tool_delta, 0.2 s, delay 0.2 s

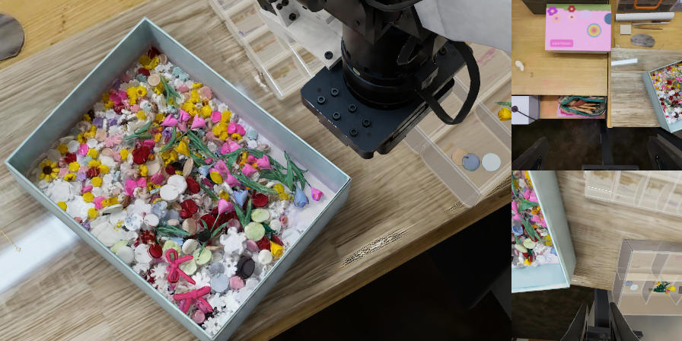R 89 745 281, 7 100 -5, 72 -2 69, 22. L -284 531 86, -24 89 39, 86 1 51, 95. Camera 844, 0 95 31, 100 0 0

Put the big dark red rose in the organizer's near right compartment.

R555449489502521495499 L500500500
